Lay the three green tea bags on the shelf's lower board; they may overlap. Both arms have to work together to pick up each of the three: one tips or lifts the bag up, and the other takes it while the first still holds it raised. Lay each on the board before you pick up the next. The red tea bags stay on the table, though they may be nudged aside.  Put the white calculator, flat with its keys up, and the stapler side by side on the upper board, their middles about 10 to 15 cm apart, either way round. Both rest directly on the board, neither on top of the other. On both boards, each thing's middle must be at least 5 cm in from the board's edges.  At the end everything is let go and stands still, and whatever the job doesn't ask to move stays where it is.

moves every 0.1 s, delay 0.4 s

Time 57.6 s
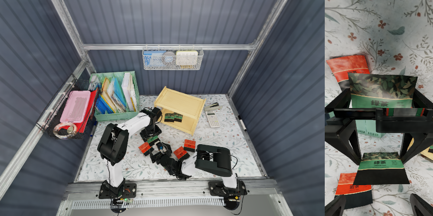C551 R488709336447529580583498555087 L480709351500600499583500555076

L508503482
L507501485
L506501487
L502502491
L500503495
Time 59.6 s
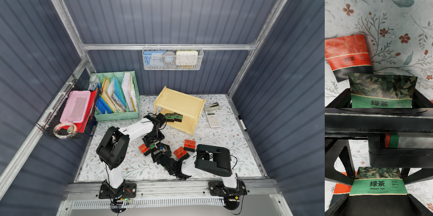C551 R488710337448530580583497555074 L485712342499600499583501555075

R499498500
R499498500
R499498500
R499498500
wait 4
L500500500500501500514
L500500500500501500513
L500500500500501500509
R503501500
R503501500
R503501499
R503502499 L494489501498501502500
R503502499 L489478501496502503500
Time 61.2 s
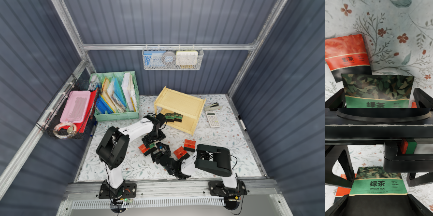C551 R487709337447529580583499555074 L485711343500600499583500555087

R518502507499508497500 L486466511497501502500
R533502514498517496500 L483459521499500501500
R554496526498529496500 L475468505500499500500
R571491535498539496500 L470480483
R581497541498544496500 L471492469497500502500
R584505541497546496500 L477495471497500502500
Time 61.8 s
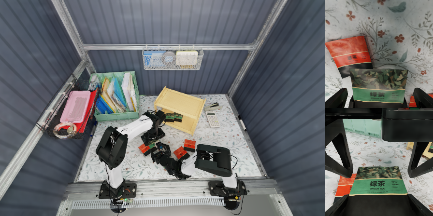C551 R488709337449529581584499554074 L484705345500600499584500554087

R576518542497543496500 L485499482
R567523542498538497500 L489501489
R554523549499528496500 L492502494
R544525554498519494500 L493502496
R533518558499510494500 L494502497
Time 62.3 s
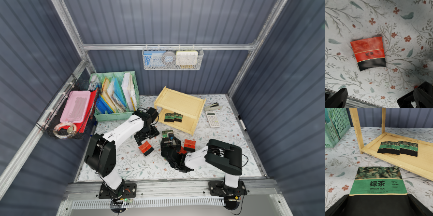C551 R511705352489532594599502511074 L476697341502600501584498554087

R522510560500504496500 L495501498
R513510549499501496500 L495501498
R509514537498500496500 L495501499
R503514519497499495514 L496501499
R499514507497498495514 L497501498
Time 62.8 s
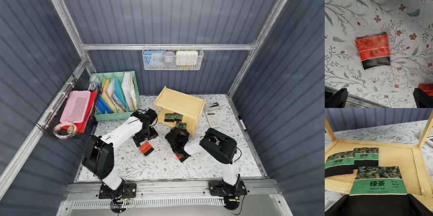C551 R530711375520533592597502478074 L474697339501600500584499554087

R498511502497498496510
R498510501498499496500
R499511501497499496500
R499511500497499496500
R500510500498499496500
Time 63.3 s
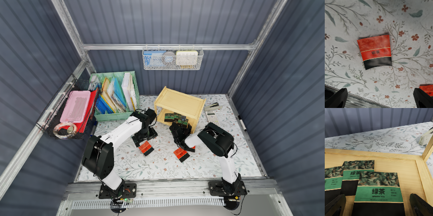C551 R534712386523532592597502475087 L473697338501600499584500555087

R500507500498500497500
R500503500
hold
hold
R501501499
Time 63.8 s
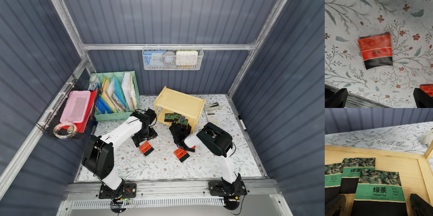C551 R534714387523533592597499477087 L473698338501600499584500555087

hold
hold
hold
hold
hold
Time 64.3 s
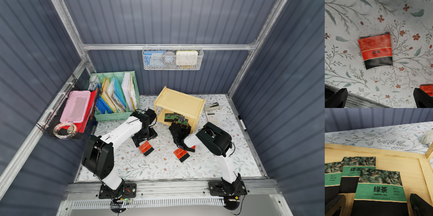C551 R534715387523534591597498477087 L473698338501600499584500555087

R501498486501502500500
R501498471500504500500
R495496448500503500500
R492492432
R504483432499499500500
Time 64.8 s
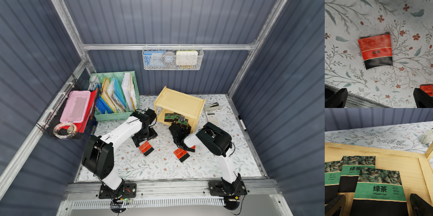C551 R534715387523534591597497477087 L473698338501600499584500555087

R520477439498497499500
R548470452495495498500
R564464462494493497500
R568466465491488497500
R565470467488483496500
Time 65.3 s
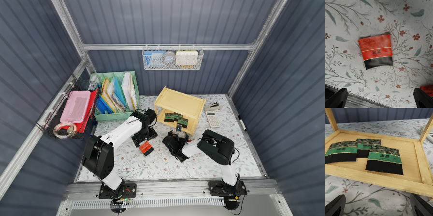C551 R528713365518536592598496482087 L473698338501600499584500555087

R559473481491478497500
R555476493493474498500
R553488521498476497500
R544497542502476496500
R530520559500478494500
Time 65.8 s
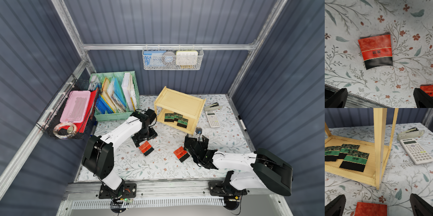C551 R553695352508540591600499491087 L473698338500600499584500555087

R518528566501479496500
R508525571503480499500
R510511578508483501500
R514495583514486501500
R517500579512488500500
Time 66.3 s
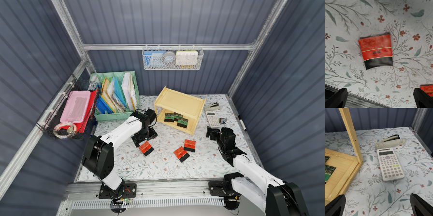C551 R584695366504547588600499496087 L473698338500600499584500555087

R512501556509490500500
R507500538506492500500
R501494521506494500500
R499493516505495500500
R499494509505496500500
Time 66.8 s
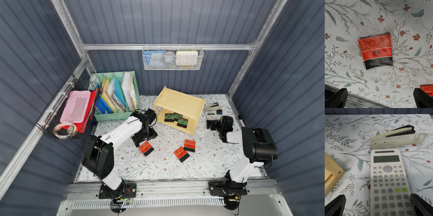C551 R592712394494553584600500507087 L473698338500600499584500555087

R499494506504497500500
R499494503504497500500
R499493503504497500500
R499494503504497500500
R499493503504497500500
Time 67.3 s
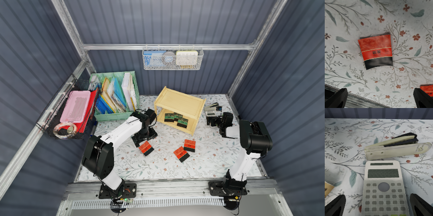C551 R594713401491552585599500510087 L473698338500600499584500555087

R499495503503497500500
R498497502
R499499501
hold
hold
hold
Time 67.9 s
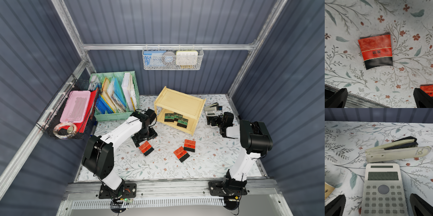C551 R594712402489550586599500512088 L473698338500600499584500555087

R505507506501500500500
R509513513502500500500
R508520511
R504520506
R500516502
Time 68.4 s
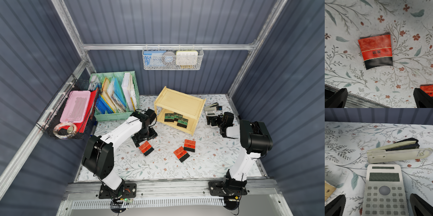C551 R593712402488549586599500514088 L473698338500600499584500555087

R499514501
R499514500501500500500
R499514498
R499511497
R499511495497501501500
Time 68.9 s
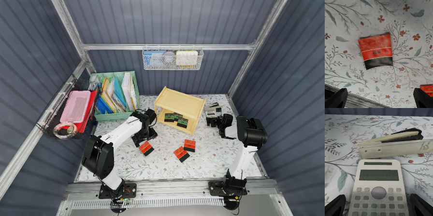C551 R596721405488549586599500513088 L473698338500600499584500555087

R498513493495501502500
R498513493495501502500
R498513493495501502493
R498513493495501502493
R498513493495501502486
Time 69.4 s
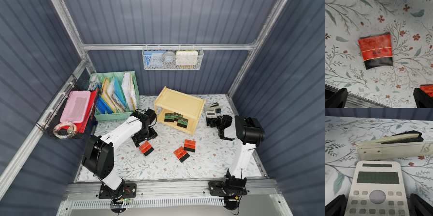C551 R596722406488545589599498514088 L473698338500600499584500555087

R499513493495501502486
R499514492494501502486
R499514492494501502493
R500513493495501502493
R499504489492501502493
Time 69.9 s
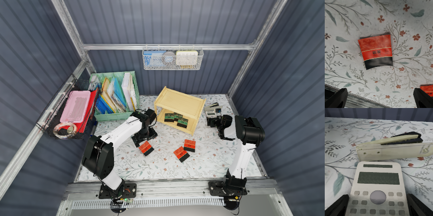C551 R596721407489544589599498514078 L473698338500600499584500555087

R498495485490501502490
R498479484492501502490
R499465484494500501490
R500458491499500500490
R501451500505500498490
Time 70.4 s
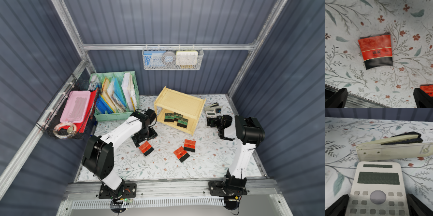C551 R596721406489545589599499514077 L473698338500600499584500555087

R501454507509499497490
R502455512512499497490
R503456515514499496490
R503456516515499496490
R503456516515499496490
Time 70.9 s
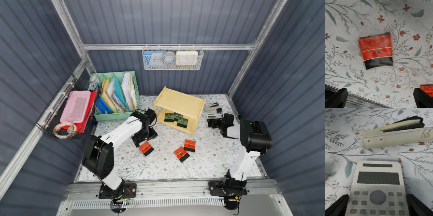C551 R595719399488558580599504512077 L473698338500600499584500555087

R503456516515499496490
R503458516515499496490
R502465514513499497490
R502476512510499497490
R501486509506499498490
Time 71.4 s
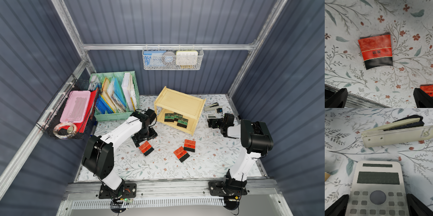C551 R595718398488559580599504512077 L473698338500600499584500555087

R501491506504499499490
R500494505
R500496503
R499498502
hold
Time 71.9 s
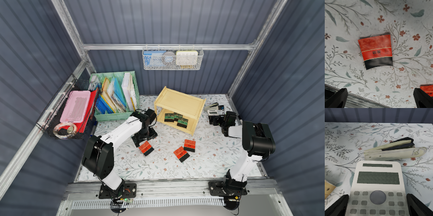C551 R596709401489551585599501513077 L473698338500600499584500555087

hold
R499502499
R499502499
R500502499
R500502499
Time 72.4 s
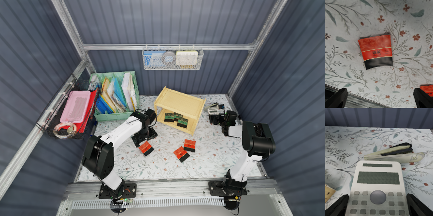C551 R596708402488548587599500513077 L473698338500600499584500555087

R500502499
R500502499
R500502499
R499496491496501500490
R498490483493501501490
R498469473492501501490
R498452466492502501490
R498442461492503501490
R499440461492504501490
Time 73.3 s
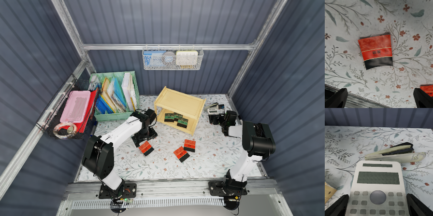C551 R595707402488549586599501514077 L473698338500600499584500555087

R496442464491506500490
R494445465491509500490
R480450472492511501490
R468453479493513501490
R452467492494513502490
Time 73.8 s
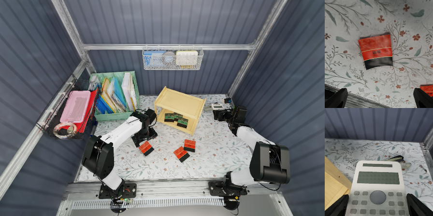C551 R594679392489547587599500513077 L473698338500600499584500555087

R445479501496514501490
R441498510496515501490
R440512518495515500490
R441519521495516500490
R441517522496516499490
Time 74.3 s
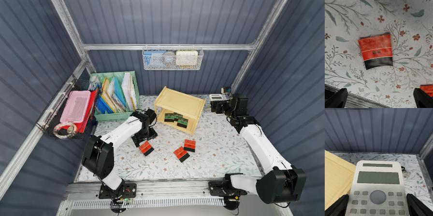C551 R578651385491545589600499510077 L473698338500600499584500555087

R441513521498515499490
R440511521499514498490
R441512521499513498490
R441514522499512498490
R454521525500510498490
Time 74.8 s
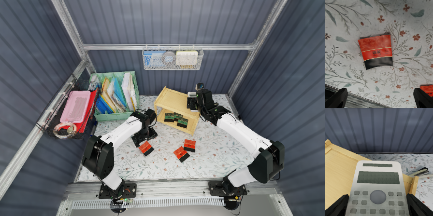C551 R544653392495549587600500506077 L473698338500600499584500555087

R468527527500509498490
R484534526499508497490
R492534527500507497490
R499532518499506497490
R504528512500506497490
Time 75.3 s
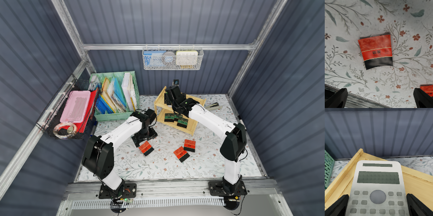C551 R514655401497548588600502502077 L473698338500600499584500555087

R507517507501506498490
R507512505501506498490
R508514504500506497490
R509515503499506497490
R508515503499506497514
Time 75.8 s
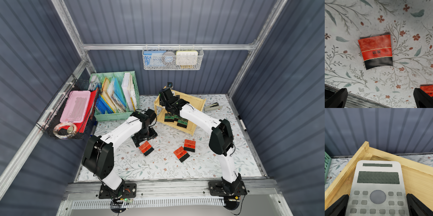C551 R508665407499549587600500501077 L473698338500600499584500555087

R508515503499506497512
R507515502499505497509
R505515501498503497500
R504513500498501497500
R502510499498500498500
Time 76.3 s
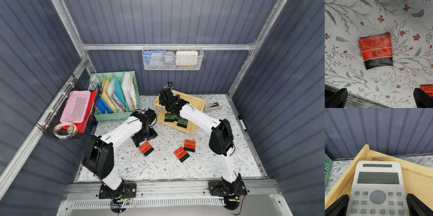C551 R508665407500548588600501499083 L473698338500600499584500555087

R502499495497500498500
R503489491497500497500
R501479491498500498500
R498469491500499500500
R498473493
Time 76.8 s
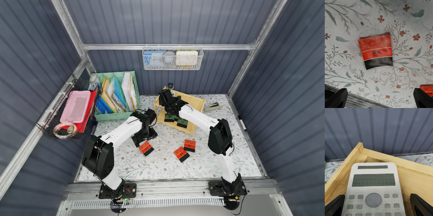C551 R510668408505548588600499495087 L473698338500600499584500555087

R498483494
R498491494
R497491494
R496490495
R496489495
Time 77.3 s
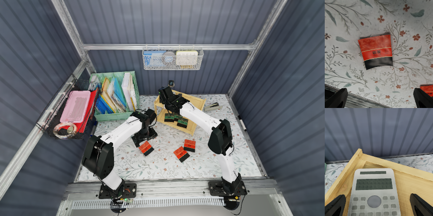C551 R511662407506548587600498494087 L473698338500600499584500555087

R496490496
R497492497
R499494498
R500495499
R500495499
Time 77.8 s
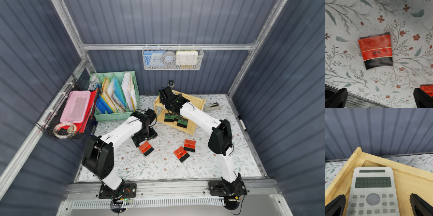C551 R511662407506549587600497494087 L473698338500600499584500555087

R500495499
R500495499
R500495499
R500495499
R500495499
R500496499
R500496500
R500496500
R500497500
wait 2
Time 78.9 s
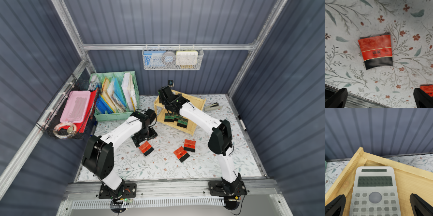C551 R510661406506549587600497495087 L473698338500600499584500555087

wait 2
R501497487500501500500
R501494475499502500500
R513489461498504501500
R525489454496506501500
R550496472493509501500
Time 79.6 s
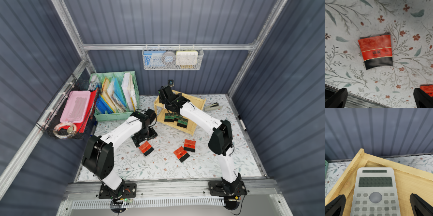C551 R510660406505549587600498495088 L473698338500600499584500555087

R568503493491512502500
R582513509489515503500
R587521515487515503500
R583524513486514503500
R578521510486512504500
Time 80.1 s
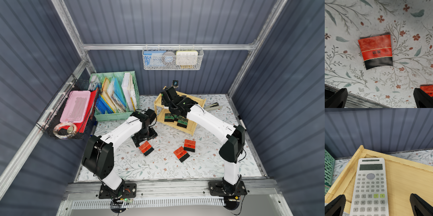C551 R517650393503550587600504494088 L473698338500600499584500555087

R577519509486511505500
R577517509486511506500
R577513510487511507500
R575510512488511507500
R573520518488512507500
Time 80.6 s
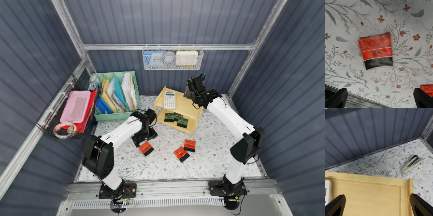C551 R553649401518559579595509471088 L473698338500600499584500555087

R571537525486513507500
R559564532485513507500
R549580536486513507500
R527593535488511507500
R511595537493510507500
